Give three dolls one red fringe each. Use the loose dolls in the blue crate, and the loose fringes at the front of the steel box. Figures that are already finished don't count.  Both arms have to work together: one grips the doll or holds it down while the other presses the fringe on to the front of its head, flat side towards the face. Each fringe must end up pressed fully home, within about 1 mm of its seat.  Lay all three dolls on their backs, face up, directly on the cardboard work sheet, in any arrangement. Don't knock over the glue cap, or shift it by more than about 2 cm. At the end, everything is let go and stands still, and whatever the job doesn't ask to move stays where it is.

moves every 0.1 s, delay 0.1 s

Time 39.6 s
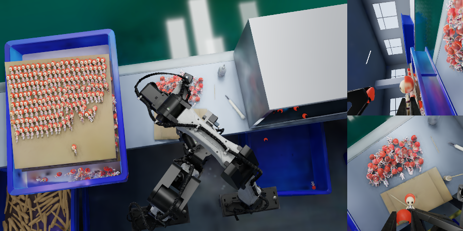C576 R507806336518589542589503455017 L505818334455508589495599489005

R508500500502501494500 L500496499
R506499501501501496500
R504500501
hold
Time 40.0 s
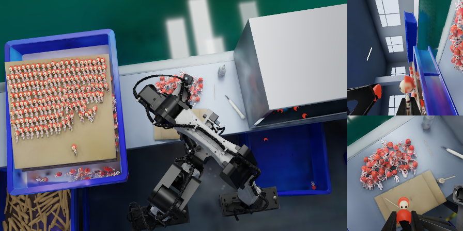C576 R509806335523587543589498455017 L505816334453505588497600492005

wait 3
R499499500 L500498500
R498499501500499501500 L499496499
R498499501 L499493498
R498499501 L498490497
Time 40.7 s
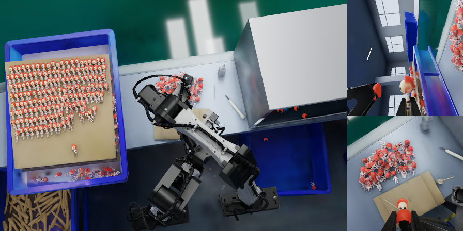C576 R509806335524587543589498455017 L505816334453506588497600492005

R498499501 L498490497
R498499501 L498492497
R498499501 L498495498
R498500500 L498497498
